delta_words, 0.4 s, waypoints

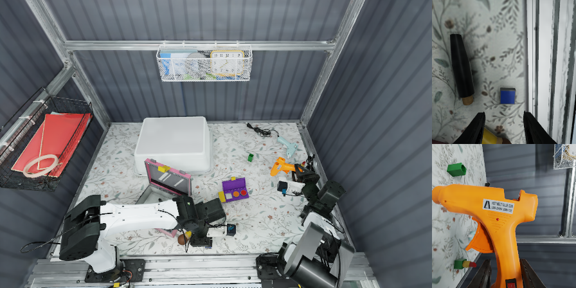R 318 704 451, -21 15 97, 9 -98 18, 29. L -35 797 218, 23 97 -4, -7 -3 -100, 42. Camera 867, -1 77 64, 100 1 0

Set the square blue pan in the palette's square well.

R up 1 tipaway 0 close 29 L left 7 down 2 near 4 tipaway 1 cw 1 tipleft 2 close 1
